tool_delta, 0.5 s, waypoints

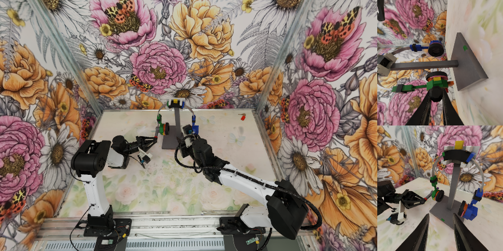R -29 638 462, -50 22 84, 86 0 51, 44. L -197 780 543, 90 3 44, -5 100 3, 20. Camera 887, 0 77 64, 100 0 0

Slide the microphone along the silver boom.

R500500500500500500501 L495501502500499500497
